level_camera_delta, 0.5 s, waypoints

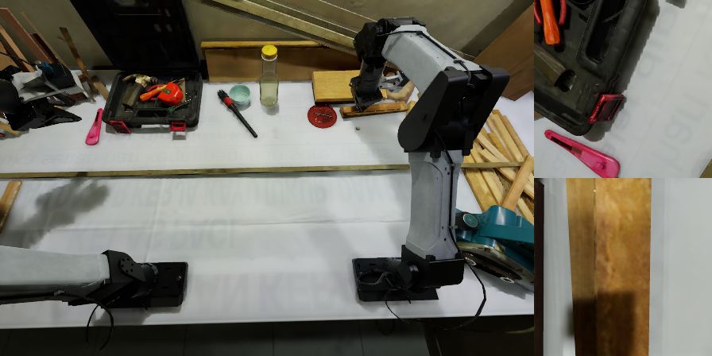R 327 496 460, 28 96 7, 12 4 -99, 23. L -455 335 296, 12 88 46, 40 38 -84, 35. Camera 539, 0 93 36, 100 0 0

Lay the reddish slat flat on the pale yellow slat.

R514503505501501493488 L500500500500500500501
